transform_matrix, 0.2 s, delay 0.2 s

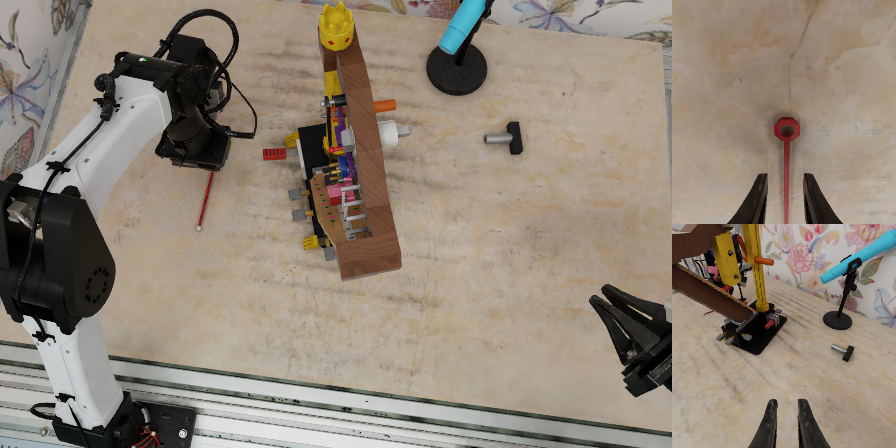R 247 -291 239, 67 67 -32, 70 -71 0, 15. L 427 260 27, -3 0 -100, -3 -100 0, 25. Camera 159 1 764, 25 4 -97, 13 -99 -1
right matrix: 0.229 0.703 0.673 0.247 0.221 -0.711 0.667 -0.291 0.948 -0.004 -0.319 0.239; gripper: 0.015
left matrix: 0.999 -0.030 -0.030 0.427 -0.030 -1.000 0.003 0.260 -0.030 -0.002 -1.000 0.027; gripper: 0.025

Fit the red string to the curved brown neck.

left matrix: 0.999 -0.030 -0.012 0.432 -0.030 -1.000 0.004 0.259 -0.012 -0.003 -1.000 0.016; gripper: 0.026
